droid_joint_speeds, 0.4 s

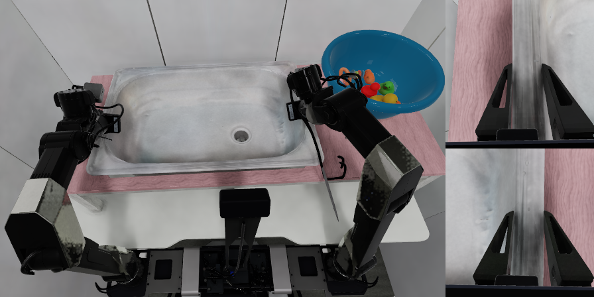R joints 27 108 -113 58 -25 10, 390 -211 234, 69 -13 -71, 5 -97 23, 31. L joints 2 88 -80 28 5 10, 376 360 233, 78 13 -61, 1 -98 -19, 31. Camera -85 18 804, 51 1 -86, -2 -100 -3

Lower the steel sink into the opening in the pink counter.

[0.01, 0.00, 0.00, 0.00, -0.01, 0.00, 1.00, 0.00, 0.00, -0.01, 0.01, 0.00, 0.00, 1.00]
